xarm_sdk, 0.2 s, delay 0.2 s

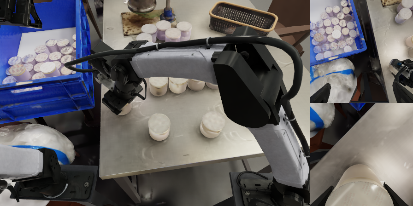R 255 151 35, 18 27 -95, 83 -56 0, 72. L 276 343 313, 51 1 -86, -1 -100 -2, 92. Camera -95 9 565, 55 5 -83, 5 -100 -3
right.set_servo_cartesian([255.1, 150.7, 34.8, 179.8, -19.1, 56.3])
right.set_gripper_position(663)
left.set_servo_cartesian([276.4, 342.8, 313.0, -178.8, -30.4, -1.2])
left.set_gripper_position(850)

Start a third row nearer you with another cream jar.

right.set_servo_cartesian([256.4, 149.8, 50.4, 180.0, -19.5, 56.2])
right.set_gripper_position(495)
left.set_servo_cartesian([276.4, 342.8, 313.2, -178.8, -30.5, -1.2])
